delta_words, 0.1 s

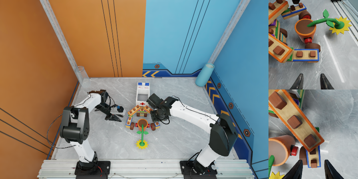R 142 759 397, -4 97 24, 98 -1 19, 39. L -95 761 399, 72 67 -19, -27 1 -96, 31. Camera 871, -1 76 65, 100 1 0

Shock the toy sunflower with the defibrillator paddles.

R close 1 L right 8 near 6 tipnear 2 tipright 4 close 1
